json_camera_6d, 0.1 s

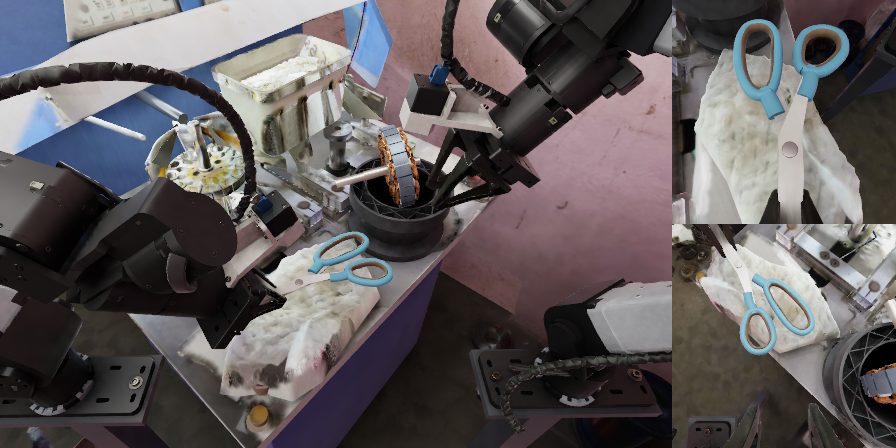R 118 -38 444, -59 58 56, -3 -71 70, 32. L -72 84 450, 57 24 78, 58 56 -59, 13. Camera 506, 1 -70 -71
{"right": {"position": [0.118, -0.038, 0.444], "rotation": [-0.807, -0.396, -0.439, -0.033, -0.711, 0.702], "gripper": 0.032}, "left": {"position": [-0.072, 0.084, 0.450], "rotation": [0.585, -0.790, -0.181, 0.575, 0.562, -0.594], "gripper": 0.013}}

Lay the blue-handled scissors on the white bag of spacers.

{"right": {"position": [0.116, -0.038, 0.438], "rotation": [-0.791, -0.404, -0.459, -0.048, -0.708, 0.705], "gripper": 0.032}, "left": {"position": [-0.088, 0.093, 0.474], "rotation": [0.541, -0.831, -0.133, 0.684, 0.526, -0.505], "gripper": 0.000}}
